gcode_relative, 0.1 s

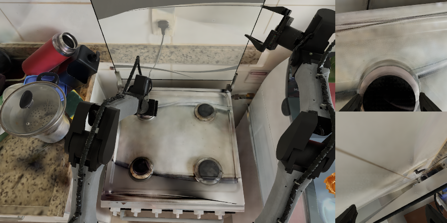R 628 -258 287, 67 74 -6, -45 34 -83, 89. L 512 115 -66, 42 -5 -91, -9 -100 1, 76. Camera 35 -4 779, 48 2 -88, 3 -100 -1

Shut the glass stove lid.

T1 G91 G1 X0.0 Y0.0 Z0.0 A0.0 B0.0 C0.0 S88.5
T2 G91 G1 X0.4 Y0.0 Z1.9 A0.0 B0.0 C0.0 S76.2
